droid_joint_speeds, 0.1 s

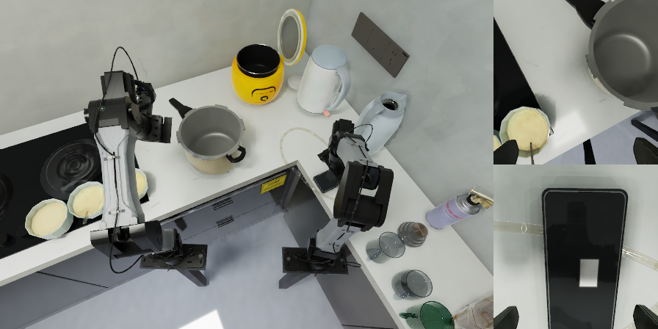R joints -10 95 60 -45 13 51, 305 -324 59, 12 -25 -96, -89 -46 1, 92. L joints 12 77 97 -83 5 12, 278 272 306, 47 0 -88, -2 -100 -1, 92. Camera -168 10 934, 49 -1 -87, 3 -100 2

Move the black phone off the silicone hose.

[0.00, 0.02, 0.02, -0.03, 0.00, 0.01, 0.00, 0.00, 0.00, 0.00, 0.00, 0.00, 0.00, 0.00]
